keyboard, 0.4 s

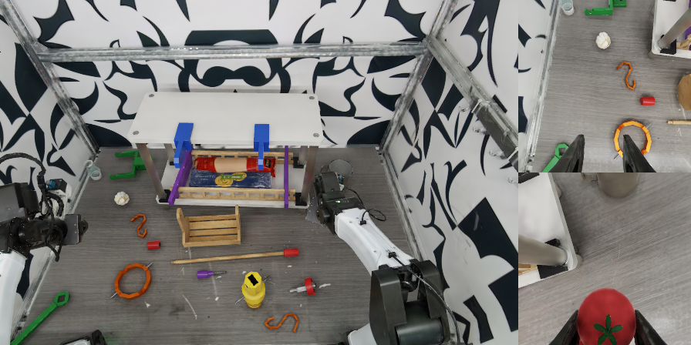R 184 775 475, 9 85 51, 93 11 -35, 48. L -453 663 374, -6 82 57, 100 0 10, 36. Camera 889, 0 77 63, 100 1 0

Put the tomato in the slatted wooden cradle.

R> a39 r6 s23 q2 x5
